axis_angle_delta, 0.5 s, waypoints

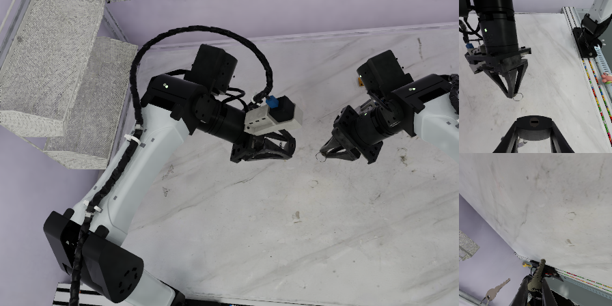R 331 -19 148, -6 67 -74, -52 -65 -55, 14. L 289 56 252, -8 -78 -62, -100 7 4, 32. Camera 1 2 848, 41 23 -88, 10 -97 -21

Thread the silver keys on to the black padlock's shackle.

right position: 5.4 -1.7 9.5; rotation: 0.88 -0.04 -0.47 24.2; gripper: 0.0
left position: 1.0 -4.5 -0.9; rotation: 0.00 -0.29 -0.96 5.4; gripper: 0.0
